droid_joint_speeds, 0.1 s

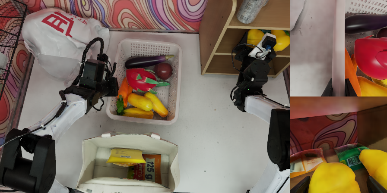R joints 3 118 63 59 20 5, 567 -341 209, 95 -31 8, -30 -95 -12, 80. L joints -14 100 62 -15 8 -16, 425 175 92, 55 -27 -79, -8 -96 27, 15. Camera 32 44 905, 39 1 -92, 4 -100 1

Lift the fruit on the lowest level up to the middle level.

[0.02, -0.02, -0.02, 0.03, 0.01, 0.00, 0.09, 0.00, 0.00, 0.00, 0.00, 0.00, 0.00, 0.89]
